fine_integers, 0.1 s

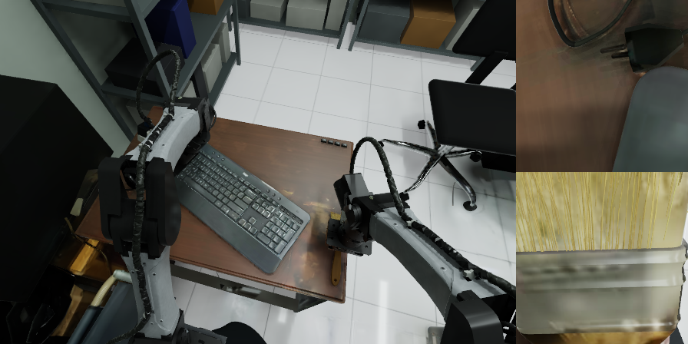R 309 -95 20, 0 -1 -100, 1 -100 1, 34. L 366 398 89, -23 59 -77, 93 -11 -36, 93. Camera 88 64 705, 48 13 -87, 26 -97 0
30870,-9476,1999,31360,197,-30,3439,36598,39846,8934,-19403,-15347,-2590,9320

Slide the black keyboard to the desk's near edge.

30660,-9556,818,31351,167,-85,3385,40281,38010,9905,-20104,-14483,-3582,9231
